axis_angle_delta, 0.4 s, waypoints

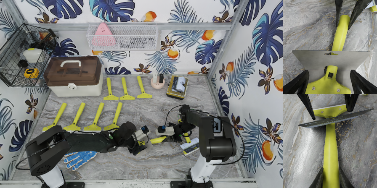R 240 -189 27, -11 66 -74, 99 16 1, 27. L 222 -67 38, 28 -62 -74, -90 -43 1, 77. Camera -128 -61 883, 62 -1 -78, -1 -100 0

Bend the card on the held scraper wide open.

right position: -0.1 0.6 0.5; rotation: 0.58 -0.79 0.21 2.6; gripper: 0.0
left position: -0.6 1.1 -3.8; rotation: 0.93 0.36 -0.04 10.3; gripper: 7.8
